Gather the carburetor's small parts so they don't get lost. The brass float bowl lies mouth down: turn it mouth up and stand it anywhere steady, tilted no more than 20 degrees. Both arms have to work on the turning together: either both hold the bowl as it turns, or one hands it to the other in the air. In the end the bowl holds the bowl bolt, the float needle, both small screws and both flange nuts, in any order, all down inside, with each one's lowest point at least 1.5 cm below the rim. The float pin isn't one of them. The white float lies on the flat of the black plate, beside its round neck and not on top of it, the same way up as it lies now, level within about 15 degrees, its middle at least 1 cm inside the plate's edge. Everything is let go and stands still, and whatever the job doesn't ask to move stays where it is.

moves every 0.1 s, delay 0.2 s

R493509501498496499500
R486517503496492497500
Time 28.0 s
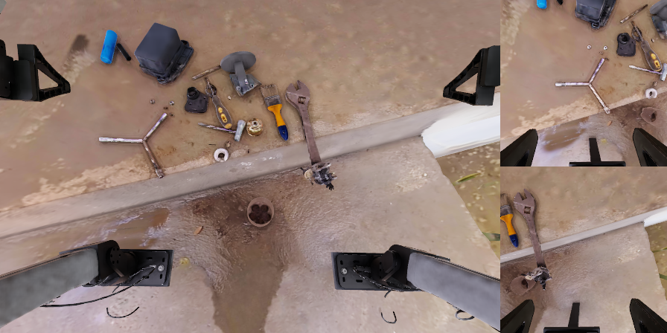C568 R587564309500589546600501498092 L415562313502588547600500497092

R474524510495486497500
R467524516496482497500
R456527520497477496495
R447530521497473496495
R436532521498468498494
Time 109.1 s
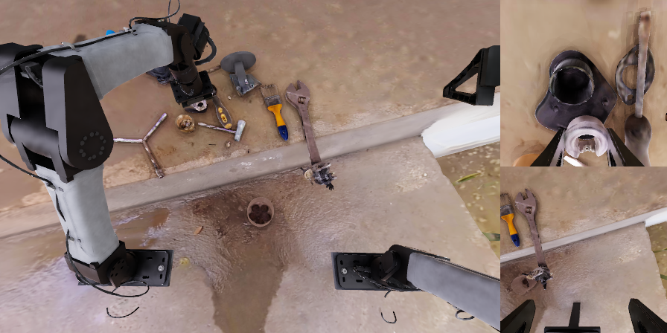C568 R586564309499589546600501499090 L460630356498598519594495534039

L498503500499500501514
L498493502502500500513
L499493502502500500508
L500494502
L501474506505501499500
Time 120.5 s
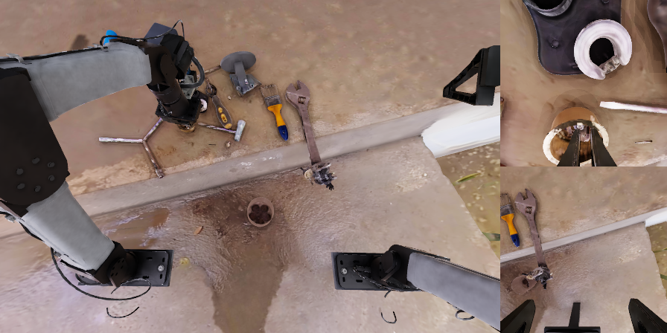C568 R586564309499589546600501499090 L454628339501599513598501481011

L523441498509502496500
L536468479505504498507
L548498462501506500507
L553522456497506501509
L551535456494505503505
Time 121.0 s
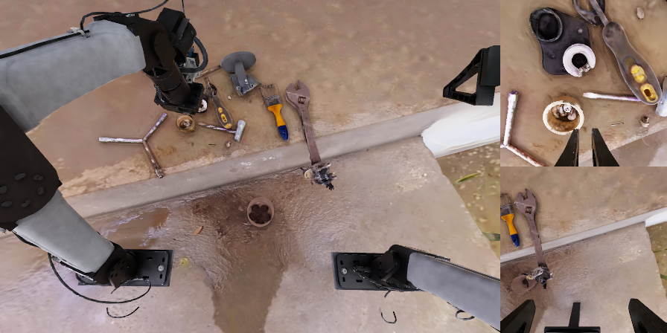C568 R586564309499589546600501499090 L462616338504598519598501478016

L539534467497502502500
L527537474497500502500
L510534479496498503500
L502527484497498503500
L501509493499499500500
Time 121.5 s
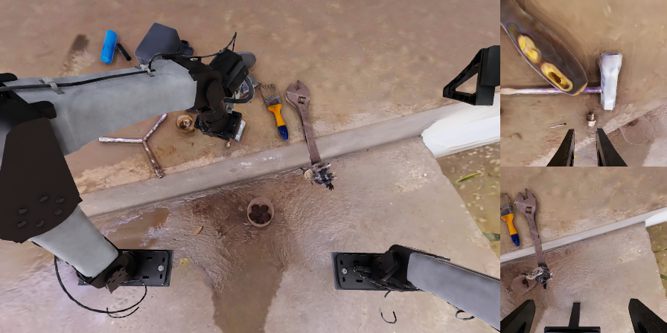C568 R586564309499589546600501499090 L482628326506598517595500470022

L502494498501500498500
L502493499
L502493498
L503493498
L503493498
L503493498
L503493498
L503493498
L503493498
L502494499
L502494499
L502494499
L502494499
L502494499
L501494499
L501496499
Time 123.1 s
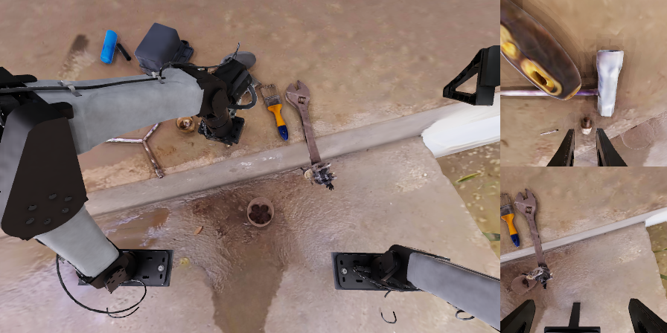C568 R586564309499589546600501499090 L482629326506598518596500471022

L501499498
L500501498
L500501498
L500501498
L500501498
L500501498
L500501498
L500501498
L500501498
L500501498
L496504500499499500500
L493507501498498501500
L499512494496501502500
L506517487495504504500
L503523487494503505500
L500528488493502506500
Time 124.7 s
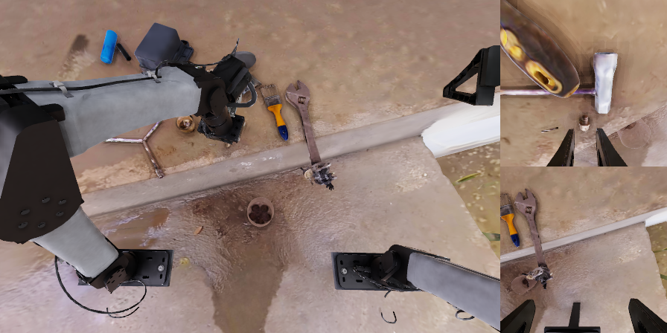C568 R586564309499589546600501499090 L483628326507598519596499471022

L492533493492500506500
L487535495491498507500
L487535494491498507500
L488534493491499507500
L489530494492499506500
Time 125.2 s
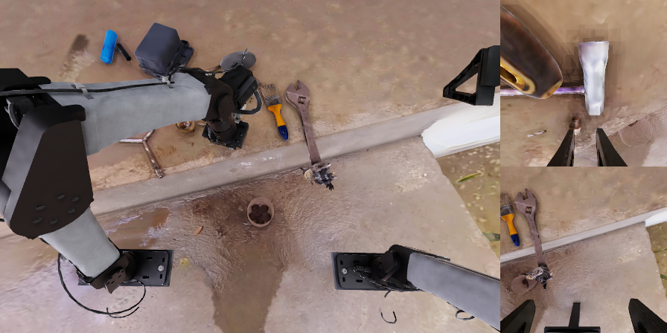C568 R586564309499589546600501499090 L485632324505599515595500468022

L489530494492499506500
L489529494493499506495
L489529494493499506495
L489529494492499506494
L490529494492499505494
L491529494492499505494
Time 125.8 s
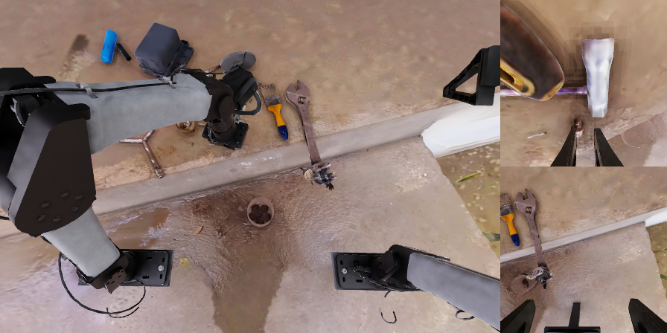C568 R586564309499589546600501499090 L484632324504599515595501469017

L492529493492499505494
L493529493492500505495
L494529493492500504495
L494529493492500504495
L495529492492500504500
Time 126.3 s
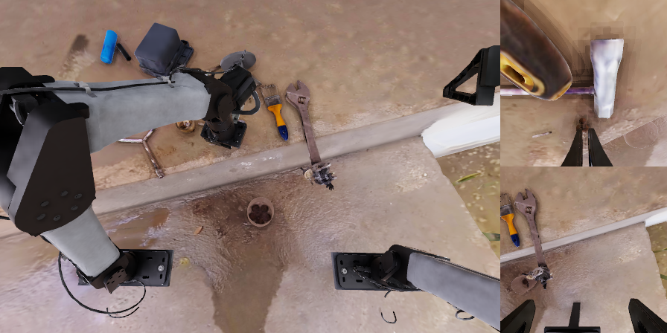C568 R586564309499589546600501499090 L483632324502599515595502470004

L496529492492500503500
L496529492492500503500
L496529492492500503500
L496529492492500504500
L496529492492500504500
L501502500497499500500
L506475507502499497500
L501458509502499497500
L498444514504498496500
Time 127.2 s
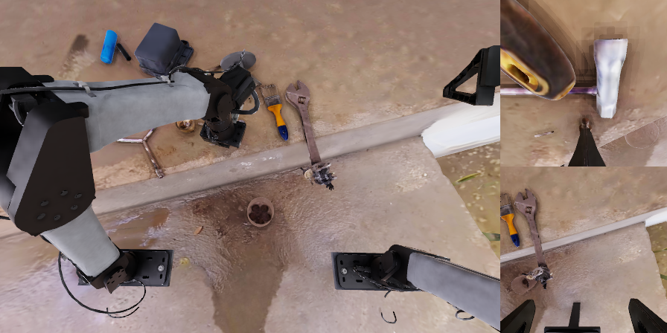C568 R586564309499589546600501499090 L482632324502599514595502470000

L475456516503496497500
L452476516500494498500
L435494523500493499500
L432504526502494499500
L442507523502497500500
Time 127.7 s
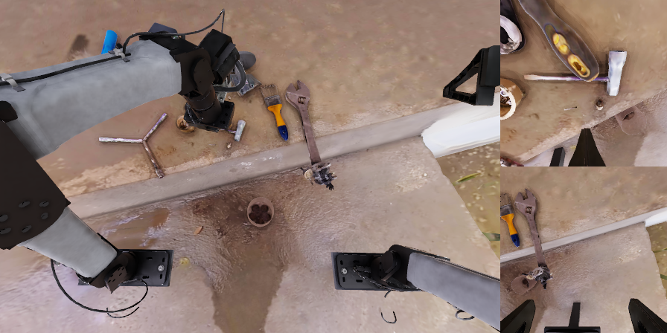C568 R586564309499589546600501499090 L471616329505598517598499478000

L452507519502498500500
L467505513
L476505509500501500500
L488506507500502501500
L496507508500501502500
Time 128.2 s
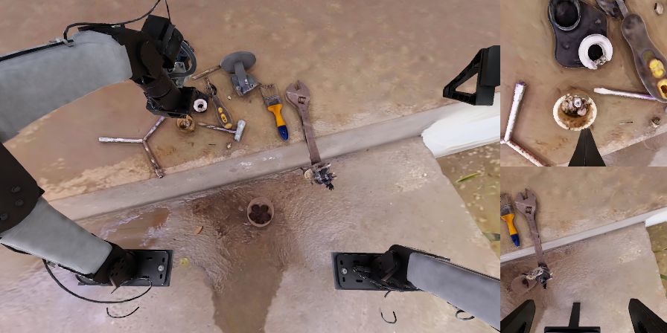C568 R586564309499589546600501499090 L453617338505598521599498485000

L498507506
L497507505
L497507506
L497507505
L497507506
L497507505
L497507505
L497507505
L497507505
L497507505
L498507505
L498505505
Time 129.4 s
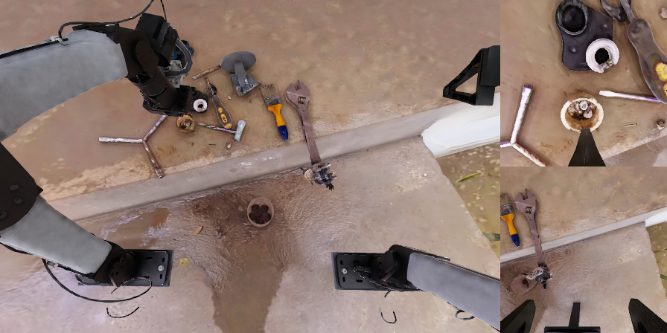C568 R586564309499589546600501499090 L452618339505598521599498485000

L499501504
L499499505
L499499504
L499499504
L499500504
L499500504
L498500503
L498500503
L498500503
L499500503
L499500503
L499500503
L498500503
L506488503504500500506
L514476502507501500506
L522488489503502501508
